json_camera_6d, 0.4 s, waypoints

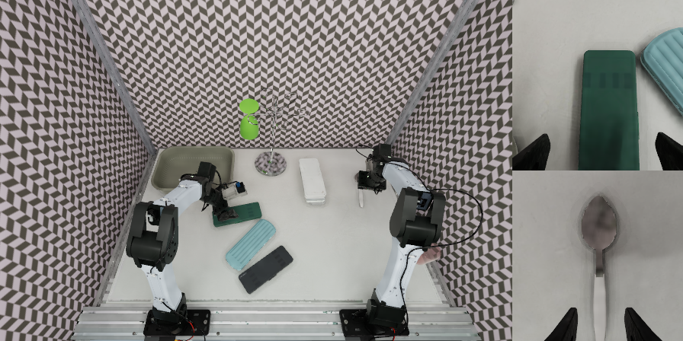R 457 67 1026, 8 35 93, 98 14 -13, 43. L -91 140 958, 56 39 73, 26 75 -60, 93. Camera 897, 0 -63 -77
{"right": {"position": [0.457, 0.067, 1.026], "rotation": [0.182, -0.926, 0.330, 0.980, 0.144, -0.134], "gripper": 0.043}, "left": {"position": [-0.091, 0.140, 0.958], "rotation": [0.784, -0.531, -0.321, 0.263, 0.753, -0.604], "gripper": 0.093}}

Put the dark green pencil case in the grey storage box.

{"right": {"position": [0.455, 0.070, 1.026], "rotation": [0.172, -0.924, 0.342, 0.983, 0.136, -0.127], "gripper": 0.042}, "left": {"position": [-0.086, 0.147, 0.960], "rotation": [0.794, -0.522, -0.312, 0.237, 0.738, -0.632], "gripper": 0.093}}
